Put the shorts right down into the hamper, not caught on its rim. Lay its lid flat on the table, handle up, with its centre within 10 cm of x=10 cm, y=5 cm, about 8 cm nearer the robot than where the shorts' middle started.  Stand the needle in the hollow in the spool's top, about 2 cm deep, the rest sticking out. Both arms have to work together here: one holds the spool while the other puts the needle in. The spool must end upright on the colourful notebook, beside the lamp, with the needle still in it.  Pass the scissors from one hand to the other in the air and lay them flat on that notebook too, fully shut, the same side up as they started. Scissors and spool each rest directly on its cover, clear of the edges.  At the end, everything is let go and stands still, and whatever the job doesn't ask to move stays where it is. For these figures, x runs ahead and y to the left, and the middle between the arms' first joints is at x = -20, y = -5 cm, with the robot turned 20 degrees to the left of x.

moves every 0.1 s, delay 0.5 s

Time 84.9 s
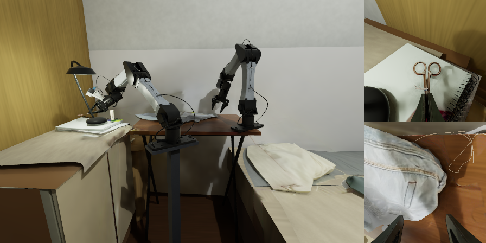C514 R560553539467595499595533500061 L366547486424548456450501587006

L501502501
L501502501
L501502501
L501502501
L501502501
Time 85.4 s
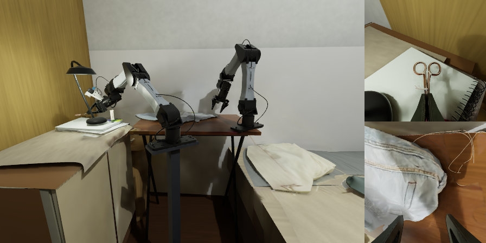C514 R560553539467594499594533499061 L365545485424546454449501586006

L501502501
L501502501
L501502501
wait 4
R500507501500501500474 L501506501500501500496
R501513502500501500474 L501510501
R501514499499501500487 L502512500499501499496
R501513497 L502513499498501498496
R501510498499502500500 L502513499
R501510499 L502515499498501498496
R501508498 L502514498498501498496
R500509498 L502513499498501498496
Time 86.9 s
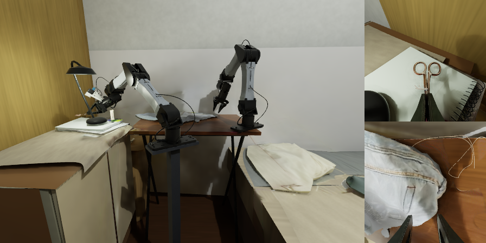C514 R560556541467594500594533499036 L365547485423545454449500586006

R500509498 L502512499498501498496
R500508498 L502511499
R500505497 L502509498
R500502498 L502507498
R500502498 L502506498
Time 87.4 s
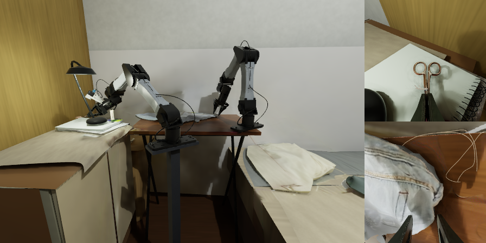C514 R560560541467594501594533498036 L365550485424546454449500586006

R500502498 L502505499
R500502498 L502505499
R500502498 L501504499
R500502498
R500502498
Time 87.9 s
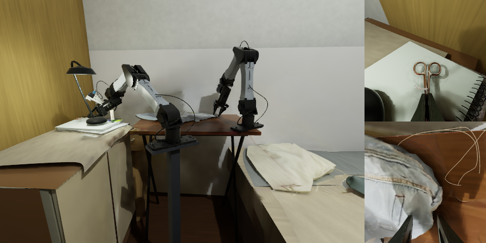C514 R560561541467594501594533497036 L365551485424546454449500586006

R500501498
R500501498
hold
hold
hold
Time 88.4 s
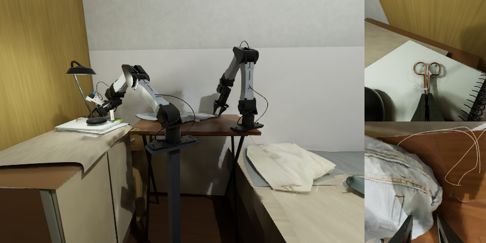C514 R560562541467594501594533497036 L365552485424546454449502586006

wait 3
R501501499499500499464
R500502499499500499464
R501502500500500499486
R501501500500500499491
R501501500500499499491
R501501500501499499491
R500504501
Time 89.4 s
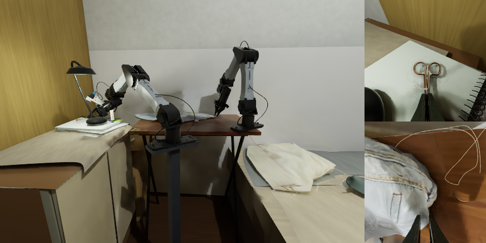C514 R560562540466594500594534496010 L365552485424546454449502586006

R499505500
R499505500
R499505500
R499505500
R499505500
R499504500
R499504500
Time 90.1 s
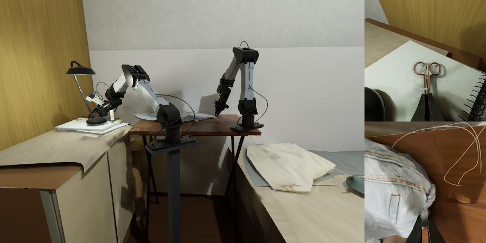C514 R560562540466594500594534495010 L365552485424546454449502586006

R499504500
R499504500
R499504500
R499504500
R500500500500500500491
hold
R500499500
R500498500
R501497500
R501496500
R501495501
R501495502
R501496502
R500496502
R500496501
R501496502
R501496502
R501496502
R500496502
R500496502
R499484501501499500508 L500499500500500500536
R498473501 L500500500500500500536
R496461502503499500500 L500499500500500500522
R493450509508498501500
R491443515513498501500 L500489501
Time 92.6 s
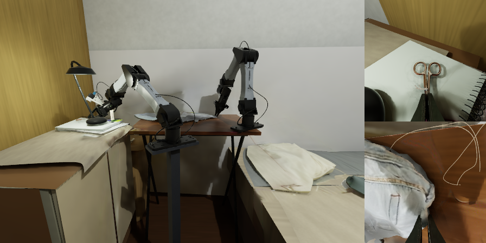C514 R560562540466594500594534494010 L365552485424546454449502586005

R490441514514498501500 L500479501
R491435512518497500500 L502469506501503500500
R493429510521497499500 L503460511503504501500
R497429508525498498500 L509458523504509499500
R500433508527499498500 L514457534506513499500
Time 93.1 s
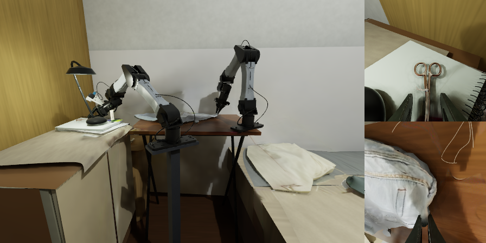C514 R561554537468595495594532491010 L365552485424546454449502586040

R502444508524500497500 L514456536507514500500
R503443508524500497500 L517456537506515500500
R503440507525500497500 L518460535506515499500
R503443507524501497500 L516465529505513499500
R504439507526501498500 L516469530505514498500
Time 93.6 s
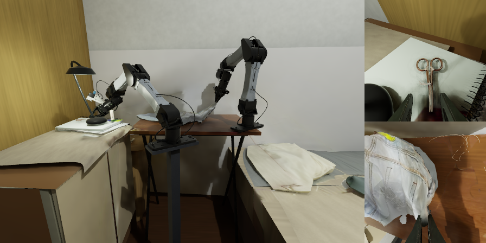C514 R558533536468594511595532502010 L369552488426553458456508589040

R505437506526501497500 L517471530506515498500
R505440506525502498500 L514470526506513499500
R504435506526501499500 L514472527507514498500
R505433504527501499500 L513474527508515497500
R505436504526501499500 L511475524508513498500
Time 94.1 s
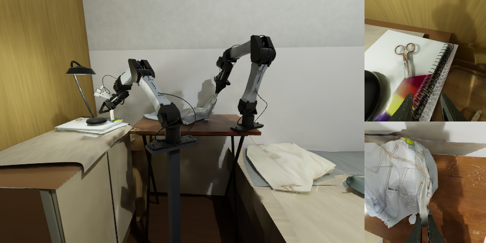C514 R558520535472591530596526511010 L377548502425562476474506596040

R507433502527501500500 L510478523508513497500
R508431501527501500500 L510480524509514497500
R507432501526501500500 L509480522509513498500
R507429499527500501500 L510481522509513497500
R508428498527500501500 L510480523510514497500
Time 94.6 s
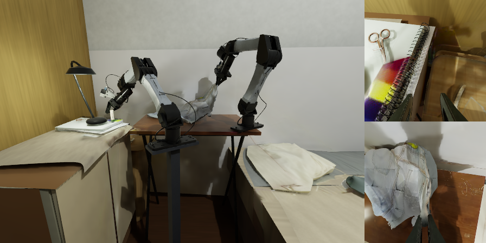C514 R558505534474583548596520518010 L384549511430571494492501600040

R509429497527500502500 L509479523510513497500
R509426496528499503500 L509480523510513497500
R509424495528498504500 L508481523511513497500
R508424494527498504500 L507483522511513497500
R508423492527497505500 L507492521510513496500
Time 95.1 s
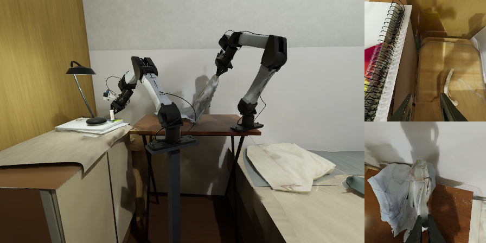C514 R558489534473572564596513525010 L388555518439579510508493599040

R508422490527497506500 L507498522509513496500
R508423489526496507500 L506506521508513496500
R508422487526495507500 L504518516506511497500
R508422485525494508500 L502532511504508497500
R508423484525493508500 L501542505501506496500
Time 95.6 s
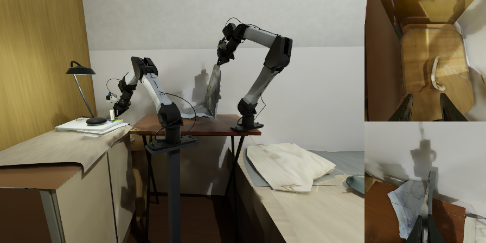C514 R558472534470555577595508531010 L394558527452583528522481596040

R506423483525492509500 L498544501499504498500
R505423482524491509500 L494540500
R505423480524491509500 L492536499
R503421478525490510500 L491532498
R501424476524488510500 L492529496
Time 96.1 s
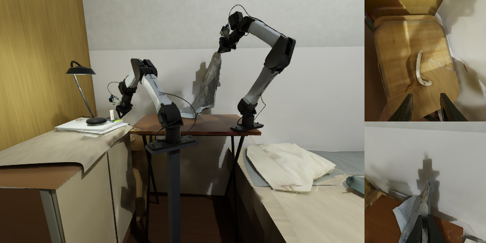C514 R559453533463536586592506538010 L398565534462582542533470589040

R500426474523488509500 L491526496
R498428472523487509500 L491516496
R496432470522487508500 L491508496
R497439469520487507500 L491501497
R497445469517489507500 L490499498500499503500
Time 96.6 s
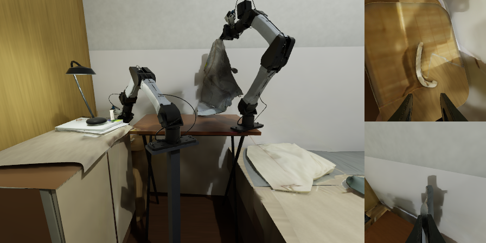C514 R561431533454512588589506545009 L398581535465583543535469588040

R497453470515491506500 L491500497
R498456470515492505500 L493500498
R501458471514494505500 L495499499
R501459471514495504500 L497498501
R501461470514496504500 L497497502
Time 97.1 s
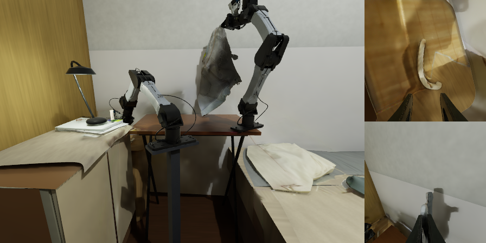C514 R561417532446497584584505554009 L398584535465583543536469588040

R502461470514496504500 L498497501
R502461470514497504500 L498497502
R501462469513497504500 L498497502
R501465470512497503500 L499497502
R502468470512498502500 L499497502
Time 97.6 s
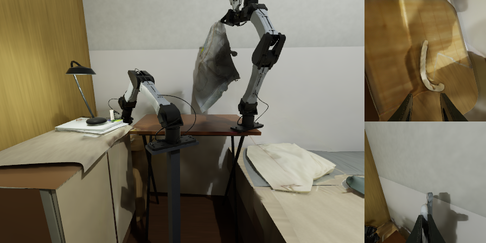C514 R560412532441491580580505560009 L397585534465583543535470588040

R502470471512499502500 L499497502
R502471471512499502500 L499497502
R503472472511499502500 L500498501
R503474473510499502500
R502479478508500501500
